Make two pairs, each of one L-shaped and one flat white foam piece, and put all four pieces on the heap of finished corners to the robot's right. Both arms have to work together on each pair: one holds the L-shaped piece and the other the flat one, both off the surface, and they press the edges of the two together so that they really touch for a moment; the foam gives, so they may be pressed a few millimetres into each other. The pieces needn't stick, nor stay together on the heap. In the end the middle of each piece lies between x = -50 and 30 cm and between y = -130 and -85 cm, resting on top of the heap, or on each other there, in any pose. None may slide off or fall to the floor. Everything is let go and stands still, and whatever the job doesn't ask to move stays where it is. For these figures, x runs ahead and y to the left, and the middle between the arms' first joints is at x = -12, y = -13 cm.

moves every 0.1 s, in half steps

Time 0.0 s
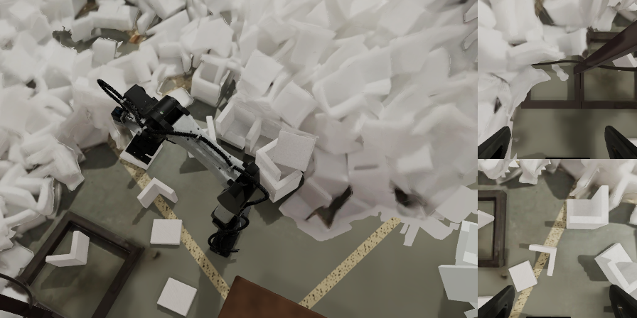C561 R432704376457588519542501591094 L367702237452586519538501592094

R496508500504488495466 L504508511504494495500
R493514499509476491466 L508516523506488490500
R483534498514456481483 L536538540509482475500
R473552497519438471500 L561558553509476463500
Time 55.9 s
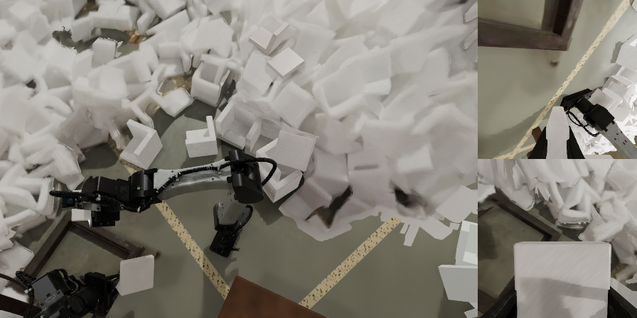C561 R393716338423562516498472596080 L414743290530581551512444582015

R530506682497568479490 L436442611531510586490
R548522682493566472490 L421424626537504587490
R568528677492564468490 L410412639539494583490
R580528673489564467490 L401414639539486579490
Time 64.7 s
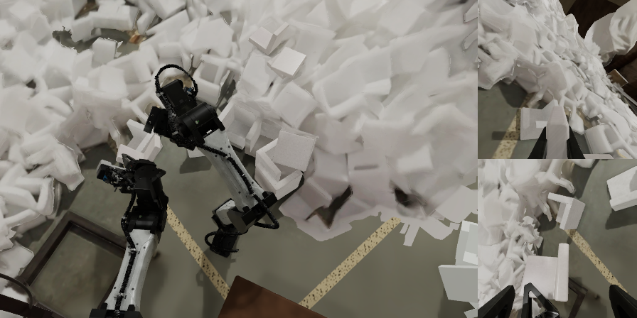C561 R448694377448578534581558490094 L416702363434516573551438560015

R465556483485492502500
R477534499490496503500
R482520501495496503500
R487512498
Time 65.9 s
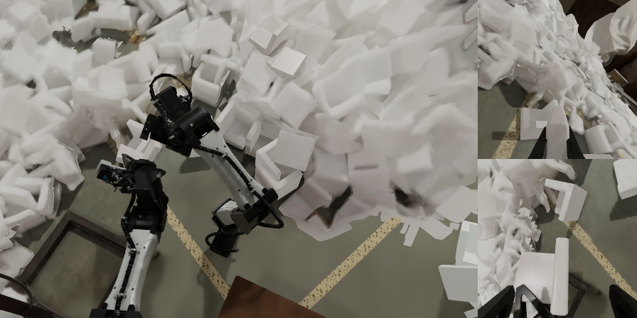C561 R445700375446579529580558489094 L416702363434516573551439560015

hold
hold
R497504506498504501467
R492508511498508501467
R483518511496510500483
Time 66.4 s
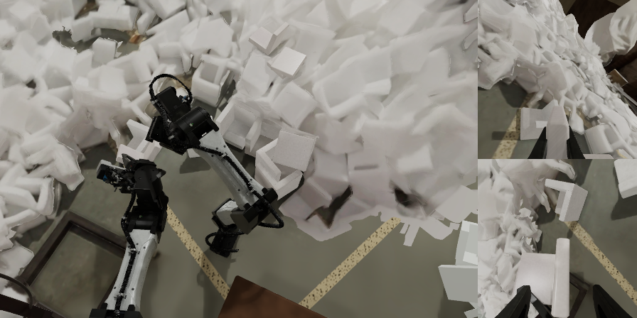C561 R444700376446579529580559488062 L416702363434516573551439560015

R475526514493510499500
R471532518496510497500
R471536525498508496500
R478538526500508496500
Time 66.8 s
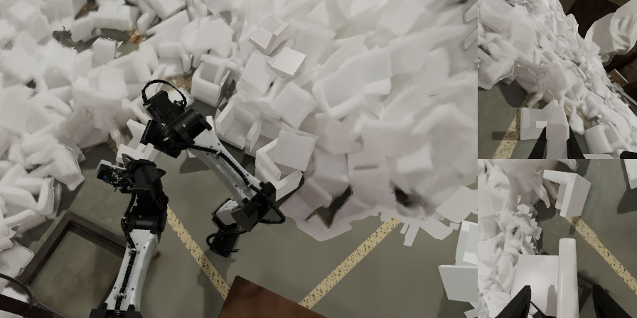C561 R439705375446580525579559485061 L416702363434516573551439560015

R483538528502508495500
R489532522503506494500
R495524519503506494500
R498516517504506495500
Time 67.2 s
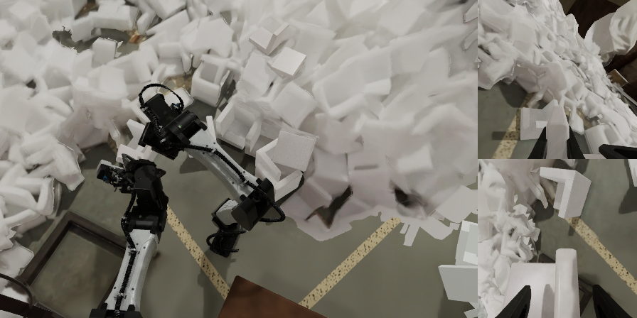C561 R437710376446581524580558484061 L416702363434516573551439560015

R502510517504506495500
R503508514503506494500
R505506513503506494500
R505506513503506494500
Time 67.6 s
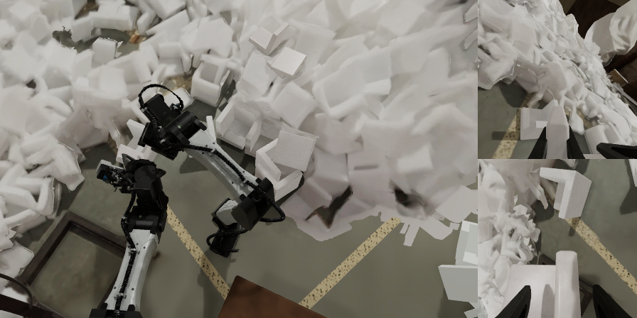C561 R436710376446581525580558483061 L416702363434516573551439560015

R506506515503506494500
R504504511503504496500
R504502507
R503500505
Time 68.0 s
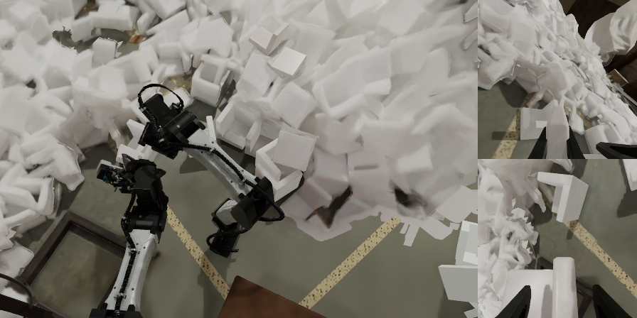C561 R437711378448581526581557483061 L416702363434516573551439560015

R502500504
hold
hold
hold
R500500500500500500460
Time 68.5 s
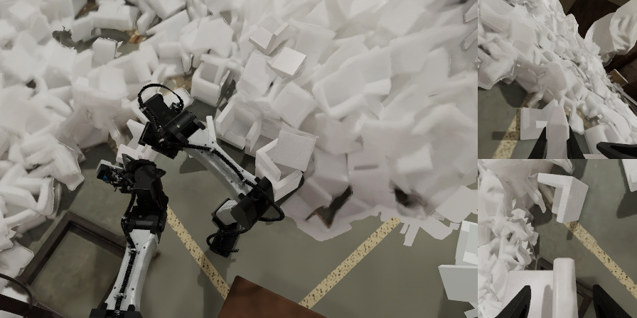C561 R437711378448581527581557483061 L416702363434516573551439560015

R500500500500500500460
R500500500500500500460
R500500500500500500479
R500498500500500500486
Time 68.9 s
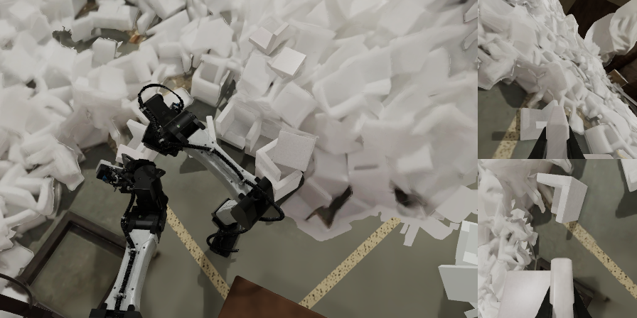C561 R437711378449582527581556483014 L416702363434516573551438560015

R500498500500500500487
R500498500500500500487
R500498500500500500487
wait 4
L500500500499500498532
L500500500499500498532
L500500500500500500524
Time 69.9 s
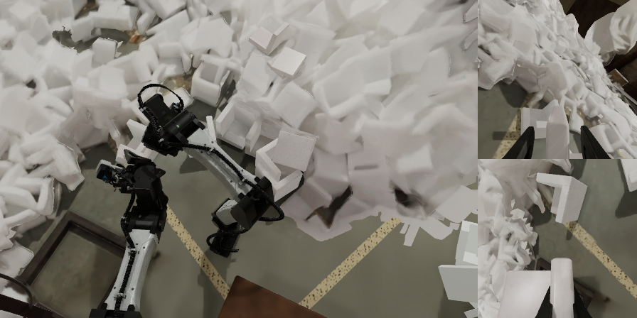C561 R437711378449582527581556482015 L416702363434516573551439560046

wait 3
L506496490502498499500
L512494480502496499500
R491490509501498502490 L527490458
R483484519504496503490 L544492435500494500500
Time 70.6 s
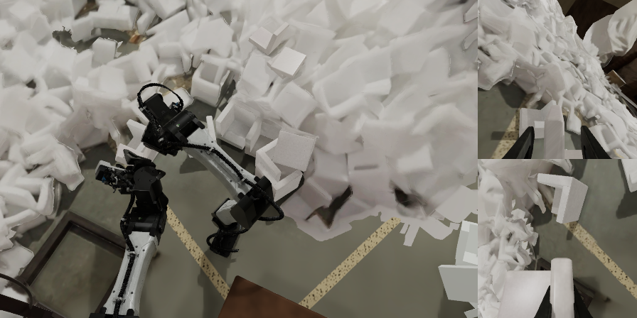C561 R436710379449581527581557483015 L418699361434515574551437559046

R470468558514498508490 L554502424496494500500
R463456591526498513490 L553508427496494500500
R476444634542502518490 L535518444494494501500
R489438659553506521490 L521528459492494502500
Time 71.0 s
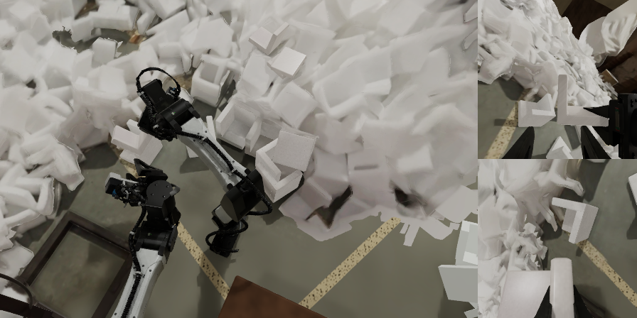C561 R434706394447576538578561485015 L427694351436513575552436556046

R518436668562508518490 L507534476492494502500
R534430669568508515490 L500538484489494501500
R553432658569510510490 L498534488491494500500
R565440651570510503490 L499532489492494502500
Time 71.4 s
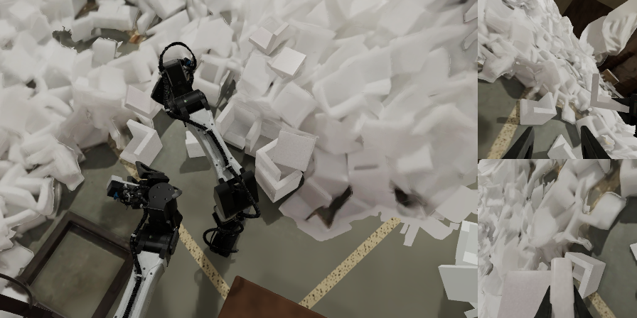C561 R443696420450557565572569496016 L428695350435514575552436557046

R582448640569512496490 L499530489492494502500
R595444630570514491490 L499528489492494502500
R608436614570516486490 L498524492494496501500
R616428603572516481490 L499516494
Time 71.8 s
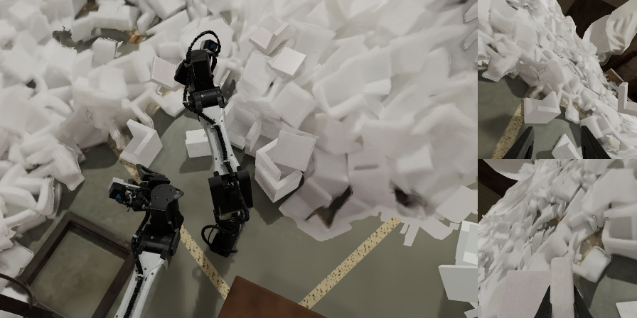C561 R462689439463536586575566505016 L428697349434515574551438559046

R626426584571518475490 L498510496
R633428571569520469490 L499504498
R639428549567524463490
R643426535565526460490
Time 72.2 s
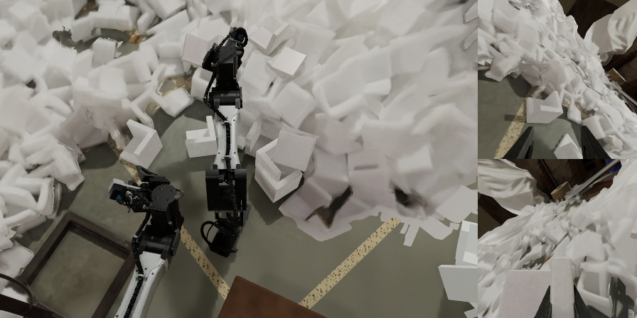C561 R484680449480515597583555509016 L428698349433516573551438560046

R646426516563528456490
R645426502560530451490
R643430483557534446490
R640430468557538441490
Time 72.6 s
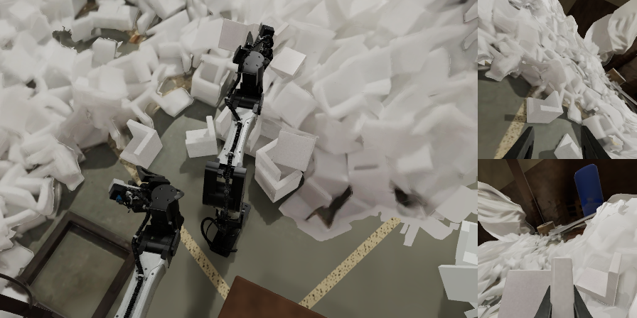C561 R515669450504487599594533500015 L428698349433516573551438560046

R636436452553542439490
R632440441551544435490
R619466446544546439490
R607490454539546442490
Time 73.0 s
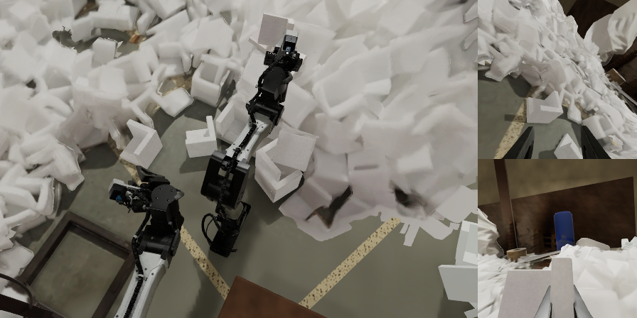C561 R536661442521465591598512482016 L428698349433516573551438560046

R569532489524532457490
R544562514513522470490
R517566523506514483490
R503560519505510488490
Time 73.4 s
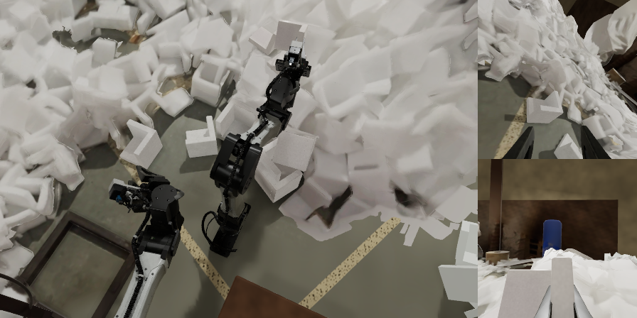C561 R546670445526455586596499471016 L428698349433516573551438560046

R495548512504506491490
R488544511503504494490
R487544509
R488548511498502496490
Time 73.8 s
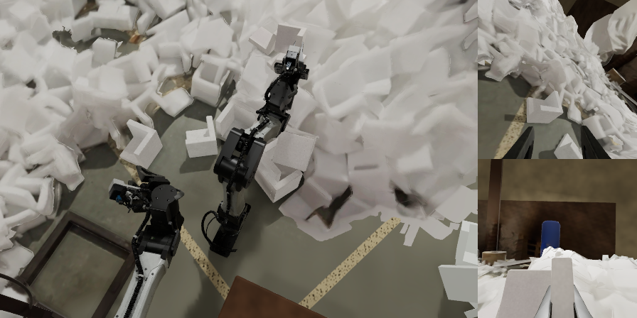C561 R546675447526453584595497469016 L428698349433516573551438560046

R492540507
R495530503
R494524501
R494524501
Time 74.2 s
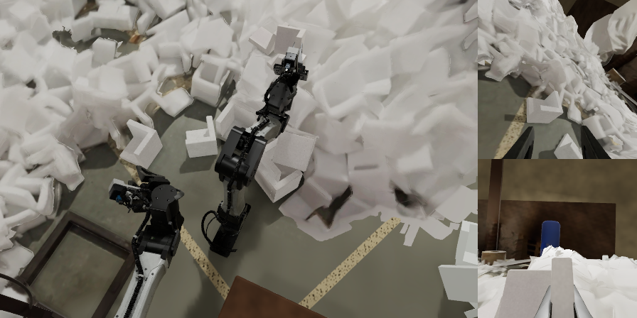C561 R546676447526453584595496468016 L428698349433516573551438560046

R494524501
R495526503
R495522503
R497514504
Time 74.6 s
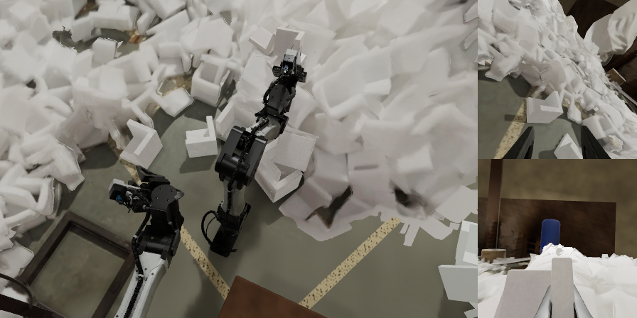C561 R545679447526454585595496468016 L428698349433516573551438560046

R498506501
hold
hold
hold
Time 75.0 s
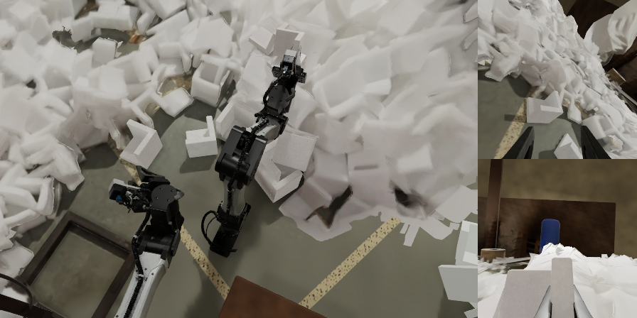C561 R545680448527454585595495468016 L428698349433516573551438560046

hold
R500500500499500503540
R500500500499500503540
R500500500500500500534
R500500500500498500507
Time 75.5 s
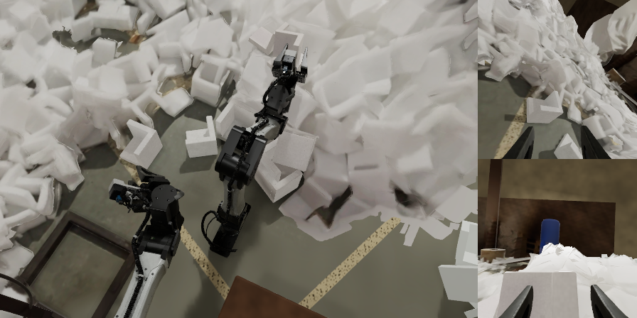C561 R545680448527454585594495468057 L428698349433516573551438560046

hold
hold
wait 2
R497500490
R493500483
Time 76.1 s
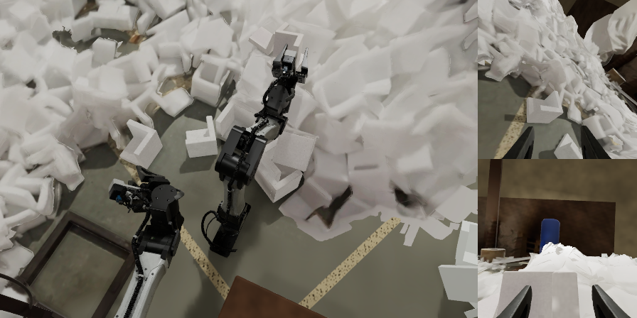C561 R545681448527455585595495468060 L428698349433516573551438560046

R484498463
R474484441
R465472416505496497500
R460466403507494496500
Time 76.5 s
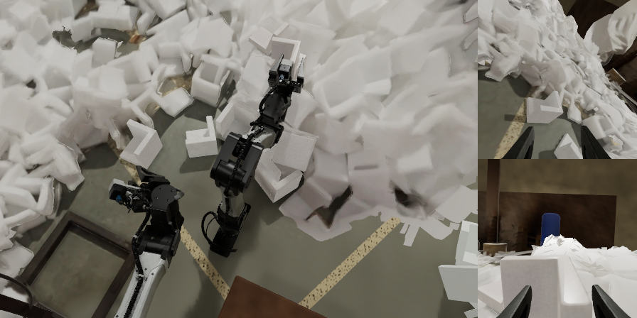C561 R542685440527458587595496468060 L428698349433516573551438560046

R477442421507494496500
R495424446507496496500
R501422465504498498500
R499426473501500502500
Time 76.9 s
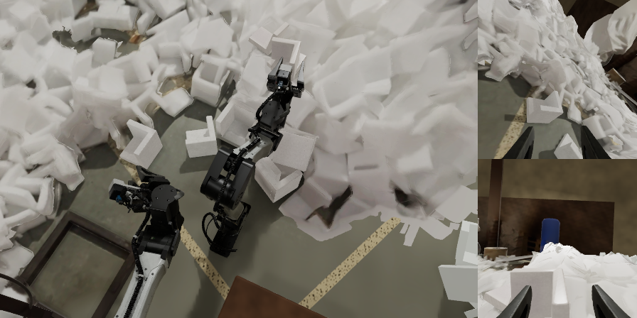C561 R540677432527455585595495468060 L428698349433516573551438560046

R490432474
R487440473504500500500
R491456480
R496466489
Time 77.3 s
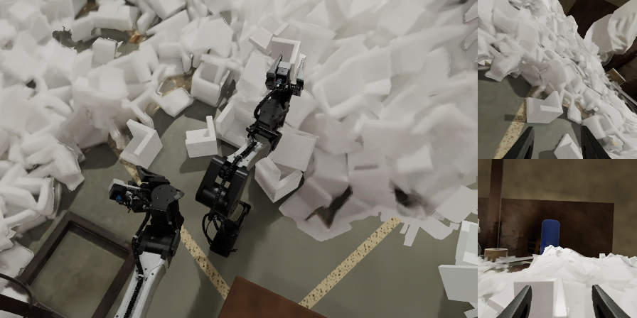C561 R539673429527455585595495468060 L428698349433516573551438560046

R495470491
R495466491
R496466489
R496464489
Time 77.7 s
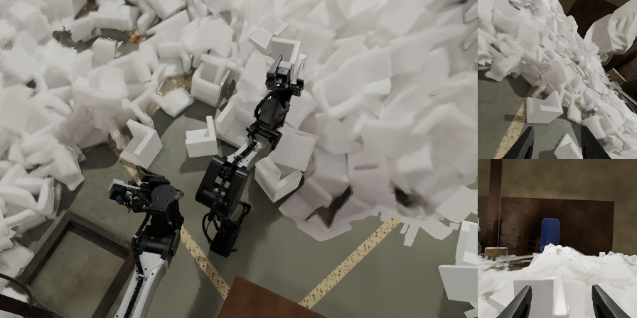C561 R539673430527456586595496468060 L428698349433516573551438560046

R494464489505498497500
R497470490505498497500
R499486494
hold
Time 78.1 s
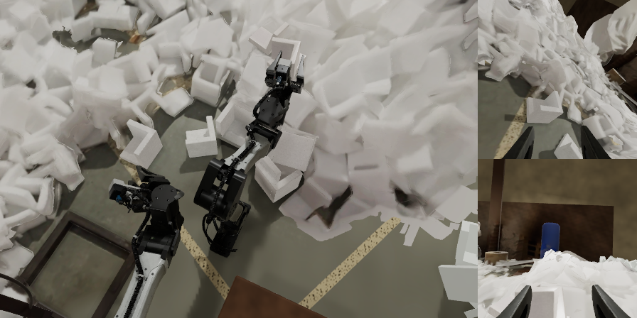C561 R538668428527453584595496468060 L428698349433516573551438560046

R503506501
R503506501
R501504502
R501504502
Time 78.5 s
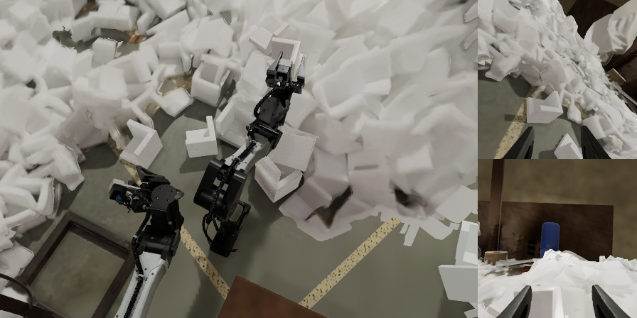C561 R539669428527454584595496468060 L428698349433516573551438560046

R499504503
R499504503
R501504502
R501504502
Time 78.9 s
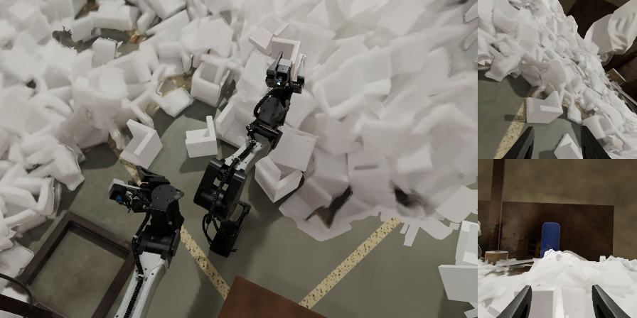C561 R539669428526454585595496468060 L428698349433516573551438560046

hold
hold
hold
hold
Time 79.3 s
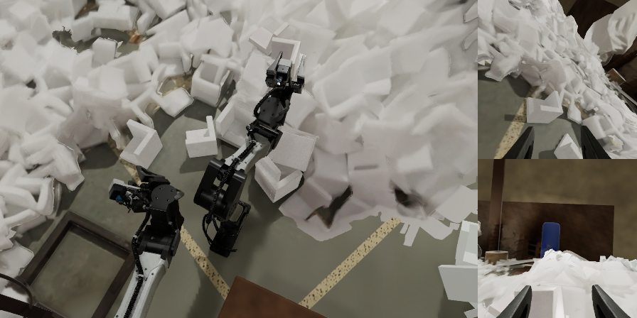C561 R539669428526454585595496468060 L428698349433516573551438560046

hold
hold
hold
hold
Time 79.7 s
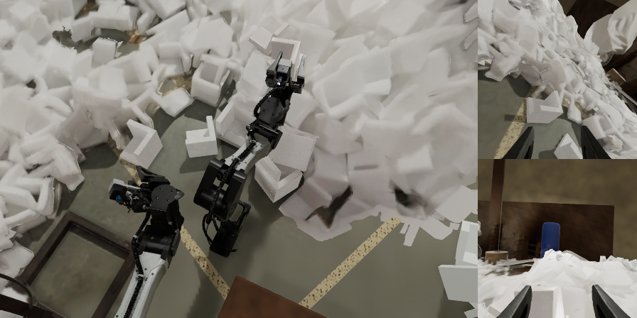C561 R539669428526454585595496468060 L428698349433516573551438560046

done
